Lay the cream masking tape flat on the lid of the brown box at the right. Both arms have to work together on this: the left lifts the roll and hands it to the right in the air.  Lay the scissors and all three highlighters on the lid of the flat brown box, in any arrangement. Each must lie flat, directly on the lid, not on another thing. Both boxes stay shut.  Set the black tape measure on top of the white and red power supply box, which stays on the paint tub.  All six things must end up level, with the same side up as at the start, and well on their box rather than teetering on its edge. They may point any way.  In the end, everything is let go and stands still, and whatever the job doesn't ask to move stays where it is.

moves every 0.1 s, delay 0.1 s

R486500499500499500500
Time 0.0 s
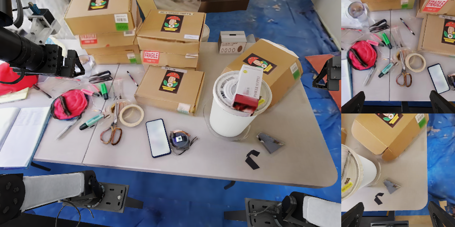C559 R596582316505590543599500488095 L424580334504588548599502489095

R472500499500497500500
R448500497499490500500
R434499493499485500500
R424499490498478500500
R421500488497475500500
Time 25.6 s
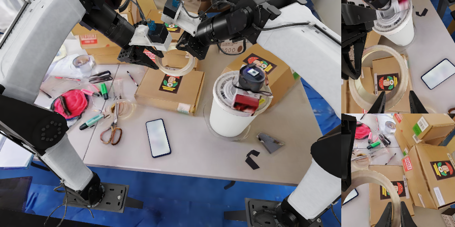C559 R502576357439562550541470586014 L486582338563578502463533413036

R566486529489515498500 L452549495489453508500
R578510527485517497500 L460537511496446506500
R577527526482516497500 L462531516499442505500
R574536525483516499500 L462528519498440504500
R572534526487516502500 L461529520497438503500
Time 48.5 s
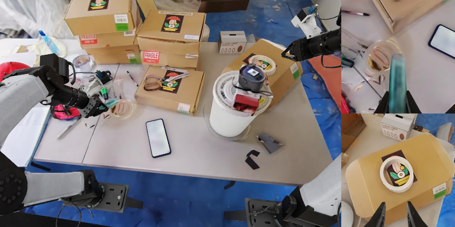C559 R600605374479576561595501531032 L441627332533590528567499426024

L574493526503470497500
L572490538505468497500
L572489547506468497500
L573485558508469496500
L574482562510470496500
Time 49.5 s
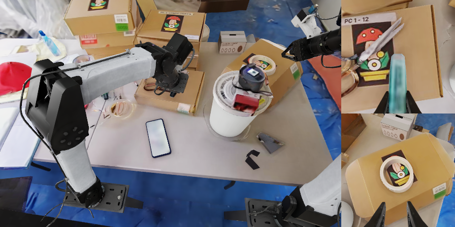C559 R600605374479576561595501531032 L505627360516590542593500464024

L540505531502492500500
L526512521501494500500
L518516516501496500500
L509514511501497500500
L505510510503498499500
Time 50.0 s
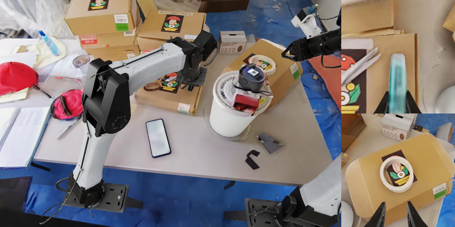C559 R600605374479576561595501531032 L517634367512590541595501470024

L504504509504498499500
L504500509504499498500
L505500509504499498500
L504500508504499498500
L504500508504499498500
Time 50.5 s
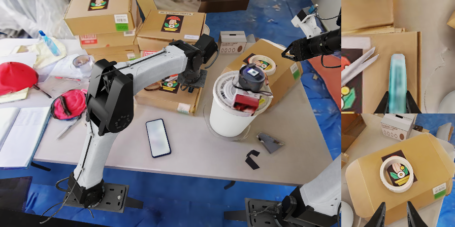C559 R600605374479576561595501531032 L517635367511590541596501471024

L504500508503499498500
L504499508504499498500
L503499507503499498500
L502500506
L501501503
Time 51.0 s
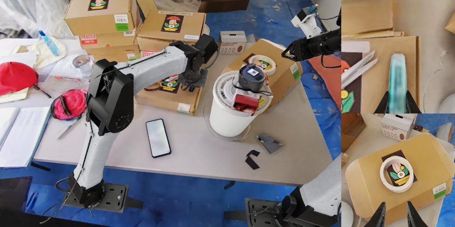C559 R600605374479576561595501531032 L518635369513589544596500471024

L500502501
L499502500
L499502500
L499501500
L499501499
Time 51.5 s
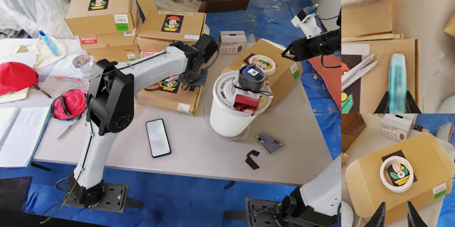C559 R600605374479576561595501531032 L518635369513589544596500472024

hold
hold
hold
L499499499500501501517
L499499499500501501517
L499499499500501501512
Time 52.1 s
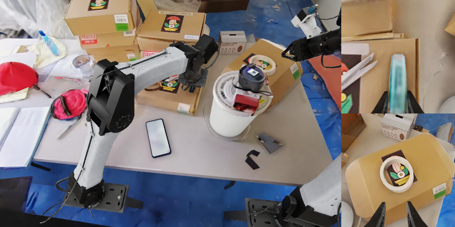C559 R600605374479576561595501531032 L518636369513589544596500472040

hold
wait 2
L499486500
L499472500
L484458494500499499500
L468452488501497499500
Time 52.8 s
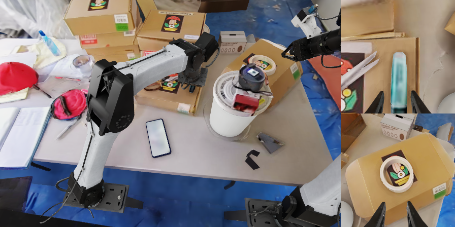C559 R600605374479576561595501531032 L518632369512589544596501471040

L442464476500488500500
L425467473501479499500
L416473480503469497500
L416479489505463496500
L416486503505458497500
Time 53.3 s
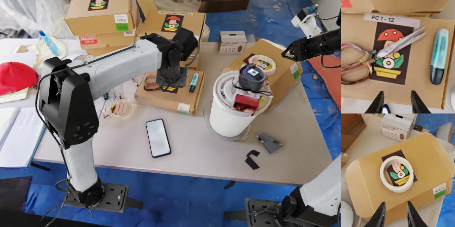C559 R600605374479576561595501531032 L489624358499591542600504495040

L415489513505455497500
L416491523505453498500
L414494525504453499500
L415499523504454499500
L417505522503455500500
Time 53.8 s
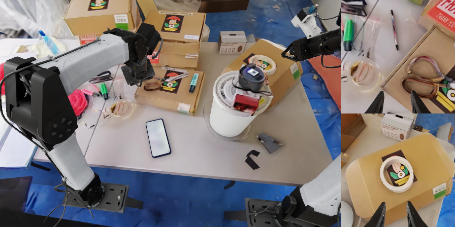C559 R600605374479576561595501531032 L455623367475589538586502551040

L418515515502457500500
L419521510501460500500
L425522504501465500500
L431521503502470501500
L441520502502480501500
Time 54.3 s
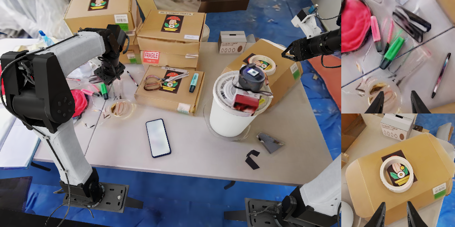C559 R600605374479576561595501531032 L425631371461589522554503584040

L447519503503488501500
L456518503502495501500
L462516504
L473512506
L480511506
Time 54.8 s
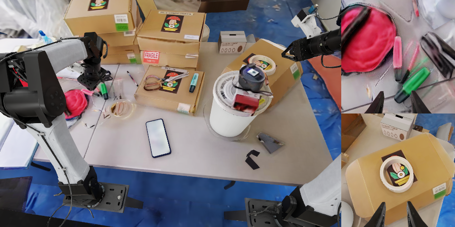C559 R600605374479576561595501531032 L404638371456588517540502592040

L489508505
L495506504
L499505502
L500505501
L500505500
